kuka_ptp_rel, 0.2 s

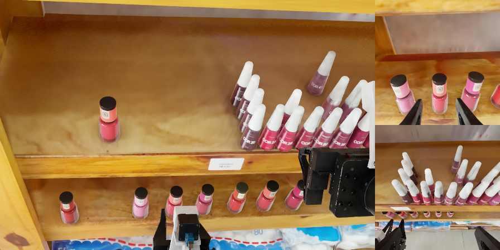R joints -18 51 65 -48 -16 -10, 276 -270 307, 84 2 -54, 1 -100 -1, 95. L joints -64 130 49 71 -64 -9, 327 -92 60, 100 0 -7, 0 -100 -2, 44. Camera 0 -7 704, 63 -15 -77, -10 -99 11

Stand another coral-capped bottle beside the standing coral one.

L: PTP_REL {A1 1.98, A2 1.10, A3 1.82, A4 0.08, A5 1.96, A6 0.79}
L: GRIP(43.7)
